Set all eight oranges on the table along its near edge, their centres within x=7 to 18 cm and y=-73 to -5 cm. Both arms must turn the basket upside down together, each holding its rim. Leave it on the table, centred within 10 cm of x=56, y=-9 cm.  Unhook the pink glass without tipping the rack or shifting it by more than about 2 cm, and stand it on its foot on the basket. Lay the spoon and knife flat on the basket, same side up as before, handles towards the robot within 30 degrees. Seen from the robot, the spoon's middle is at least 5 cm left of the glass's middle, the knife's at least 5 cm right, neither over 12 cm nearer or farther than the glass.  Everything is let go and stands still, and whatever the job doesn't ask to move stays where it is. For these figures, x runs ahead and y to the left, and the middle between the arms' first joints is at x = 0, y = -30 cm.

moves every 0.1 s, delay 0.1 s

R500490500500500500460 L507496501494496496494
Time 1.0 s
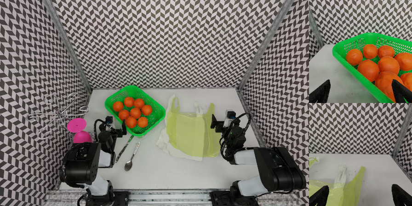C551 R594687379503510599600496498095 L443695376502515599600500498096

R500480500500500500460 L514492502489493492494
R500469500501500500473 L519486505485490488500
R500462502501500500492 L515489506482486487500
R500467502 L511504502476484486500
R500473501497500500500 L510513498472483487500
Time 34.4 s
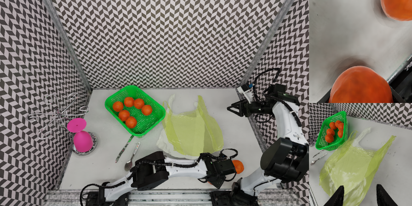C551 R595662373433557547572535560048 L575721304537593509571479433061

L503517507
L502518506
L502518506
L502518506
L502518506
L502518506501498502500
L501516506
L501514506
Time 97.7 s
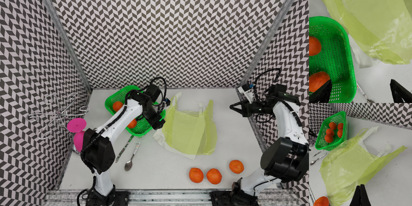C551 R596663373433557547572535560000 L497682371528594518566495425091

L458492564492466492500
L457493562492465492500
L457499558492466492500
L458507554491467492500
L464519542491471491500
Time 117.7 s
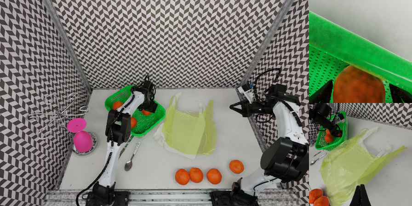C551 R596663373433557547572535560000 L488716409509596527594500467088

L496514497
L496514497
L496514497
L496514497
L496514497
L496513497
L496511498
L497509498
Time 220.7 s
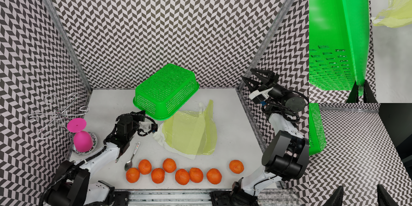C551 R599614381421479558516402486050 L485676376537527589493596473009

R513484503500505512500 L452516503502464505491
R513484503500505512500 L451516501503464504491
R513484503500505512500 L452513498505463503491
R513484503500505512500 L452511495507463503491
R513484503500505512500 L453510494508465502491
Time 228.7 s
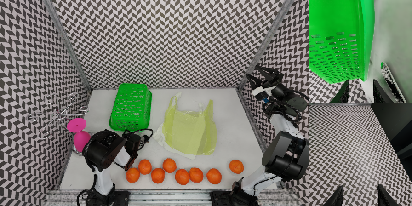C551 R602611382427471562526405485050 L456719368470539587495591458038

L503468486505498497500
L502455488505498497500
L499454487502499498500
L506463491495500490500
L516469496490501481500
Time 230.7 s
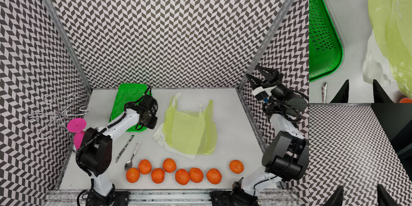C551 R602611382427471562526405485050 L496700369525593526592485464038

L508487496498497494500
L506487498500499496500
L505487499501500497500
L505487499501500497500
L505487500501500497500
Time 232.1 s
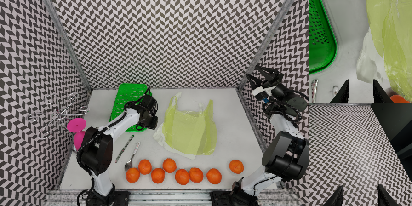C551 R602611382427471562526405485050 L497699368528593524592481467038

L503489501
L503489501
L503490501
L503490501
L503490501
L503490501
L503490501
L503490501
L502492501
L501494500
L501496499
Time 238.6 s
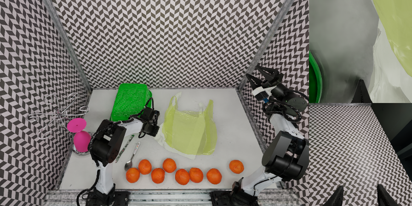C551 R602611382427471562526405485050 L500725372534589531585484450000

L502495482
L501495484
L500494486
L500494487
L500494488
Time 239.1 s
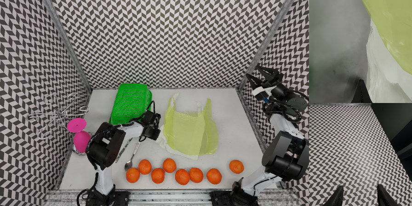C551 R602611382427471562526405485050 L501725367534589530585484450000

L500494488
L500494490
L500494493
L499494495
L499494496
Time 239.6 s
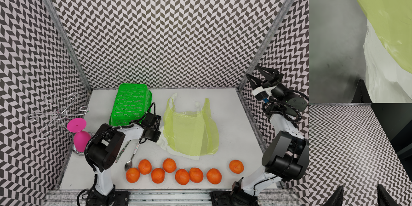C551 R602611382427471562526405485050 L502725365534589530585484450000

L499494496
L499494496
L499494496
L499494496
L499494497
L499495500
L499496502
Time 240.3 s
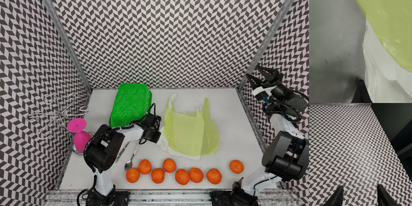C551 R602611382427471562526405485050 L502724363534589530586484451000

L500498502
hold
L500499502
L500499502
L501499502
L501499502
L501499502
L501499502
L500499502
L500499502
L498490506
L495482511
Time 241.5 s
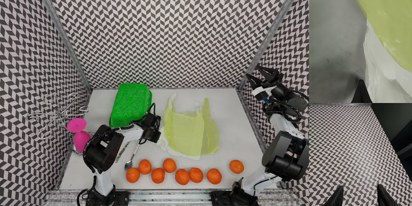C551 R602611382427471562526405485050 L501724363533590529586484452000

L497475520500498499500
L501470530499496497500
L506473538497492496500
L508484537493490496500
L506500522491492497500
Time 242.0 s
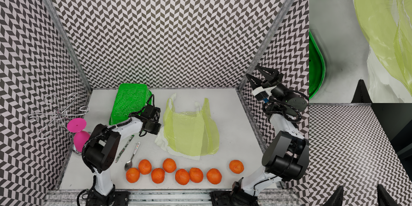C551 R602611382427471562526405485050 L503711375534588534588482457000

L504511514487491497500
L504514512486490496500
L505510514490492496500
L506511514491492496500
L505512512491492496500
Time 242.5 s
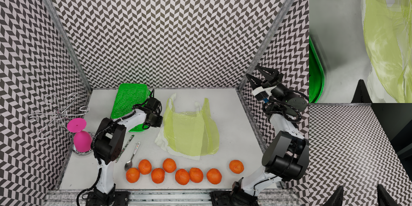C551 R602611382427471562526405485050 L505714379534590528591476468000

L507512514492492496500
L504511510493494496500
L503510508494495497500
L503509509494496497500
L504510512495495497500
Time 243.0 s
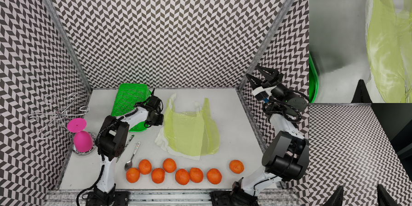C551 R602611382427471562526405485050 L507716382534591524593471477000

L503511512494495497500
L503512510494495497500
L502510509495496497500
L501509506496497497500
L500507505497498498500
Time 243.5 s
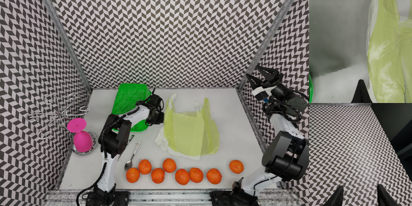C551 R602611382427471562526405485050 L508717385535591523593468482000

L500507505497499498500
L500507505
L500507505
L499507506
L499507506
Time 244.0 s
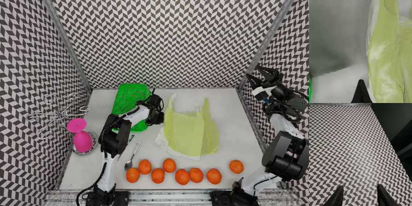C551 R602611382427471562526405485050 L509717385536591522593467483000

L499506504
L500504503
L501504503
L501504503
L500504502
L500504503
L500504502
L500504502
L500504502
L500504502
L500504502
L500504503
L500503502
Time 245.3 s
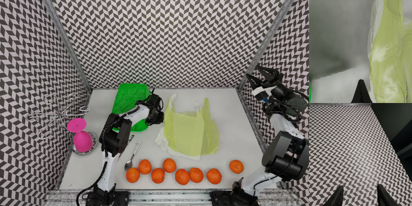C551 R602611382427471562526405485050 L508718386536591521593466484000

hold
hold
hold
L504499501
L507499501
L509500500
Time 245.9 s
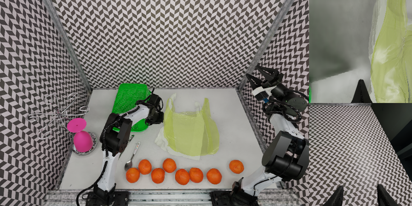C551 R602611382427471562526405485050 L508719386537591521593466484000

L510501499
L511502498
L513501497
L510501497
L509501497
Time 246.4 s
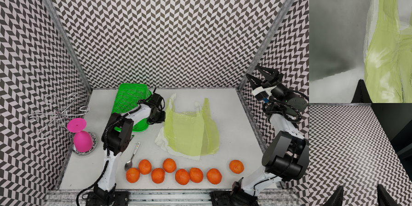C551 R602611382427471562526405485050 L511719387537590521593465485000

L509502498
L508502498
L506502498
L503502498
L502501499
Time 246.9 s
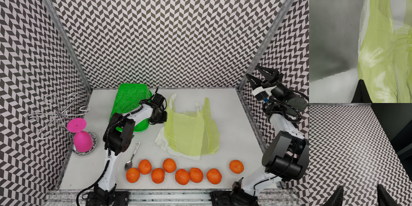C551 R602611382427471562526405485050 L514719387538590521592465485000

L502501499
L502501499
L502502499
L502502499
L502502499
L501501499
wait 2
L501501499
hold
L503501499
L504501499
L506501500
L506500500
L503500501
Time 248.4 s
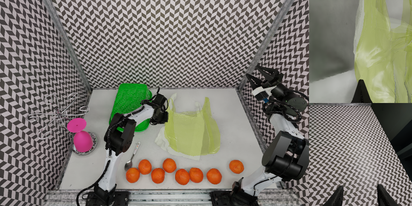C551 R602611382427471562526405485050 L515719386537590520593465484000

hold
hold
hold
L492493500
L484485499
L478474497
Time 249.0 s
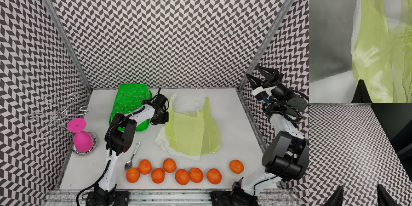C551 R602611382427471562526405485050 L516719386537591520593466485000

L473463495
L470448489
L471441483503501499500
L472442477
L472446474
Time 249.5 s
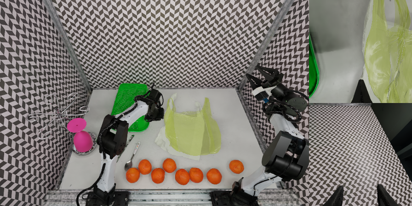C551 R602611382427471562526405485050 L507703384536590523593466486000

L478466478
L485482484498502500500
L492493489498502500500
L495496491
L496495493
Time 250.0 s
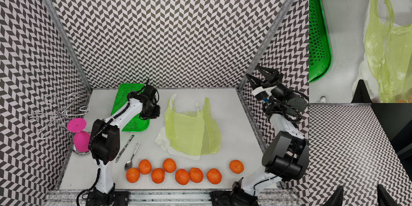C551 R602611382427471562526405485050 L502696380535591522594468486000

L497495495
L497494495
L497494496
L497494496
L497494496
L497494496
L497494496
L497494496
L497494496
L497494496
L498494497
L499495498
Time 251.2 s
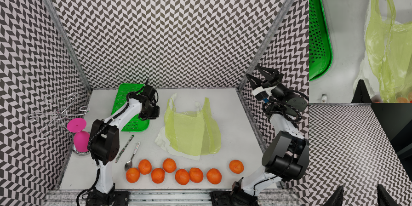C551 R602611382427471562526405485050 L501695379536591521593467485000

L500497498
L500498499
L500497499
L500497499
L500497499
L500497499
L500497499
L500498499
hold
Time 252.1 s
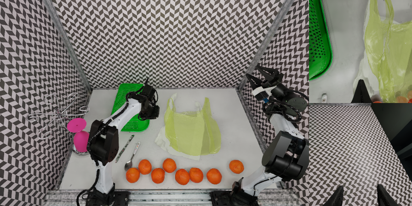C551 R602611382427471562526405485050 L501695379536591521593467485000

hold
hold
L490496480499502501535
L481491459499503503535
L473490443498508508522
L471491440497513512500
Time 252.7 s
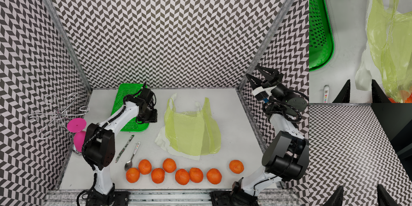C551 R602611382427471562526405485050 L497694370535592518593468483034

L467509444495514517500
L461528445492513521500
L456543450490511523500
L453546457491509523500
L453545463493509522500
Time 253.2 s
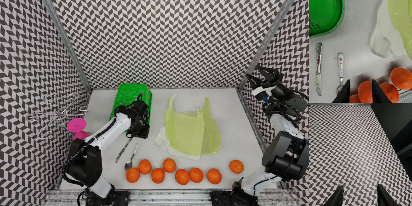C551 R602611382427471562526405485050 L482701346518598505594484471034

L452543465494508521500
L467527481498506515500
L480513495501503509500
L492502506503502505500
L495501506502501503500
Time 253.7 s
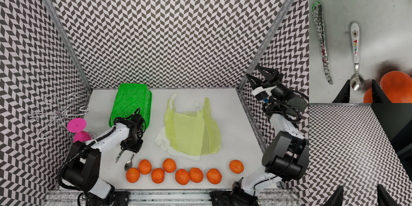C551 R602611382427471562526405485050 L471711337503600499593497465034

L495501503501500503500
L495502502500500503500
L496502502500500503500
L496502501500500503500
L496502501500500503500
L496502501500500503500
L496502501500500503500
L495502501500499503500
L495502500500499503500
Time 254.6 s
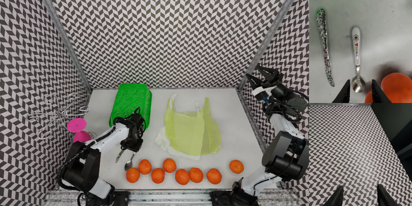C551 R602611382427471562526405485050 L471711338503600500593497464034

L496502500499499503500
L496502500499499503500
L497501500
L497501500
L497502500
L497501500
L497501500
L497501500
L497502500
L497501500
L498501500
L498501499
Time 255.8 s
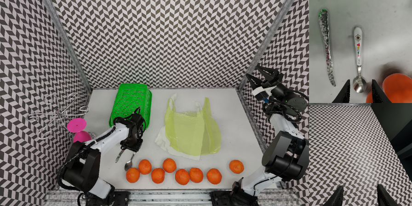C551 R602611382427471562526405485050 L471711338502600501593499464034

L498511499
L498520499
L497528498499498502500
L498530499499498502500
L499522502
L500518504
L500516504
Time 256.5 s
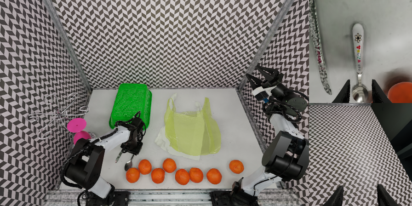C551 R602611382427471562526405485050 L470718337501600500593499464034

L499517502
L498514501
L498513500
L498513500
L498515499498498502500
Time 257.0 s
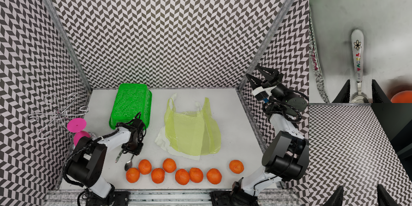C551 R602611382427471562526405485050 L470722338502600502593499464034

L498516499498498502500
L498513499
L497510499
L498507499
L497507498
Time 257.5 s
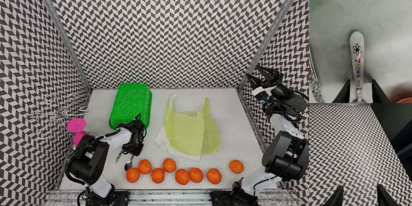C551 R602611382427471562526405485050 L471724338502600502593499464034

L497507497498498502500
L497507497498498502500
L497507497498498502500
L497506497498499502500
L497506497498499502500
L497506497498499502500
L497506497498499502500
L497506497498499502500
L497506497498499502500
L498504498
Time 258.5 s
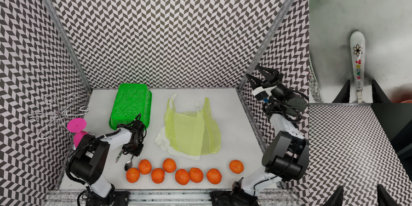C551 R602611382427471562526405485050 L470725338501600501594499465034

L498503499
L498503499
L498503499
L498503499
L498503499
L498503499
L498503499
L498503499
L498503499
L498503499
L498504499499499501466
L497504498499499501466
L497504498499500501486
L497502497499500501490
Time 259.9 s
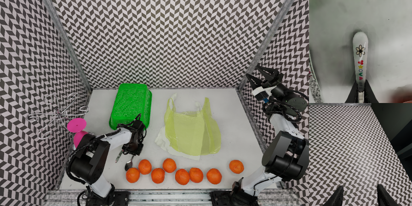C551 R602611382427471562526405485050 L470725338501600501594500465011

L498502497499500501490
L498502497499500501490
L498484499
L497466501
L497449503
L499436507
L499432505
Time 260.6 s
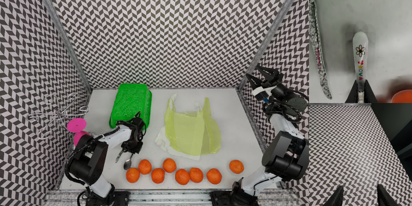C551 R602611382427471562526405485050 L469718339499600499594501466011

L497434499
L498447494498492500490
L501458492498483500490
L504472491498470499490
L508480492499462499490
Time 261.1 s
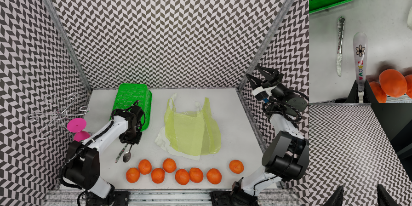C551 R602611382427471562526405485050 L470700341499600500597501476011

L512485494501456499490
L516487496502453498490
L517489498502451498490
L516490499502449498490
L517491500502449498490
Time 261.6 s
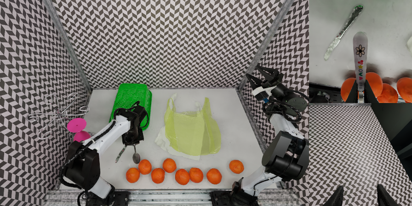C551 R602611382427471562526405485050 L473699339498600499596502528011

L517491499502449498490
L517491500502449498490
L516491500502449498490
L516496501502452498490
L516500501502456498490
